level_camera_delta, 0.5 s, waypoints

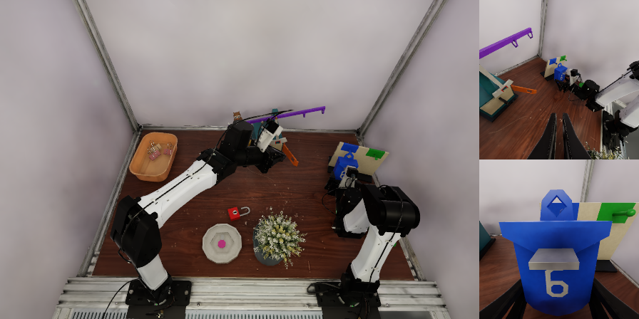R 432 810 559, 25 14 96, 97 -1 -26, 70. L 140 592 484, 87 37 33, 44 -28 -85, 9. Camera 894, 2 79 62, 100 -2 0

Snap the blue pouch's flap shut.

R507510513500501500490 L500500500500500500499
